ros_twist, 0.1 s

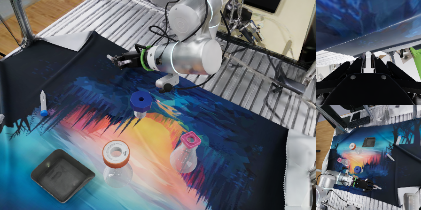R 288 -224 49, -10 -83 -55, 95 -25 20, 12. Camera 909 243 782, -56 -24 -79, -50 86 9

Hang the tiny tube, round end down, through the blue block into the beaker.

twist: {linear: {x: 0.028, y: 0.060, z: 0.053}, angular: {x: 0.10, y: -0.92, z: -0.71}}
gripper: {position: 0.000}
